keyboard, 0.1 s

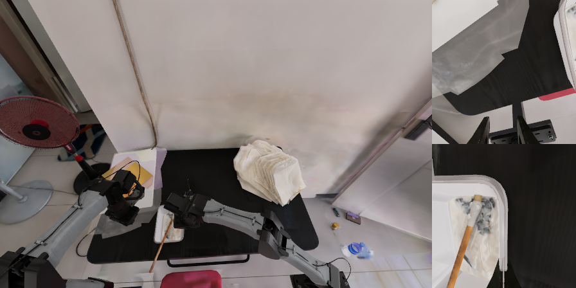R -135 819 308, -31 94 15, 95 30 7, 3. L -342 749 293, -5 100 1, 94 5 -34, 30. Camera 894, 0 73 69, 100 -1 0

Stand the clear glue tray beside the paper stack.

R> a1 f3 w1 x3 L> d1 s3 k1 q1 x1
